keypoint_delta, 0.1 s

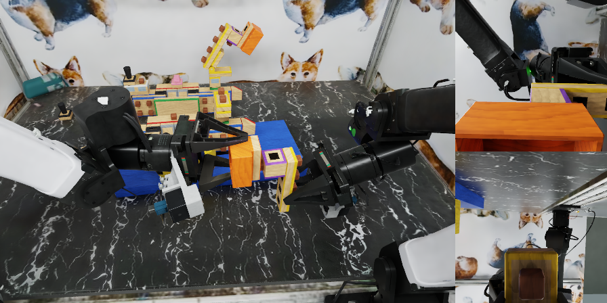R 103 378 321, -91 41 -9, 12 5 -99, 31. L 18 292 319, 100 -4 -9, 4 100 4, 64. Camera 505, 0 67 74, 100 0 0

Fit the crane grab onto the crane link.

R500500500504502469496499531 L500500500499460498502540502
